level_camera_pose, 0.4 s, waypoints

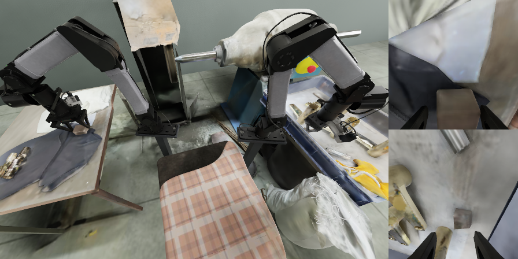R 505 500 390, 19 97 15, -91 24 -35, 49. L -516 433 379, -1 100 0, 97 1 24, 65. Camera 559, -4 78 62, 100 5 0
R626625348519597515409524465049 L371608345499600500597501524065

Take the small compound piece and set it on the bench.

R624638351491597521408501460048 L371608345499600500597501524066
